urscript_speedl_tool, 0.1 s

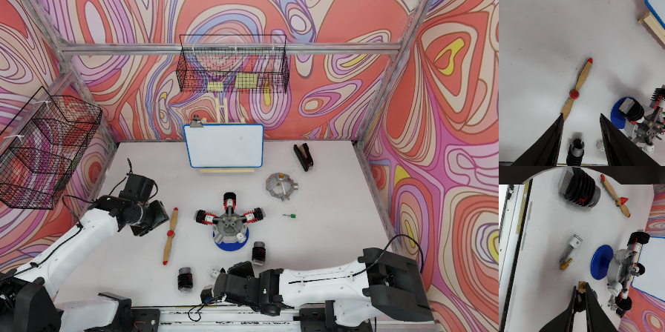R -47 797 242, -37 77 52, -23 -62 75, 9. L -293 756 393, 10 93 36, 85 -27 45, 48. Camera 881, 0 77 64, 100 0 0

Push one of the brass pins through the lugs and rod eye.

speedl(in_tool([-0.005, 0.059, 0.000, -0.35, 0.05, 0.64]), a=5) # right
rq_move(240) # right
speedl(in_tool([0.000, 0.000, 0.000, 0.00, 0.00, 0.00]), a=5) # left
rq_move(116) # left
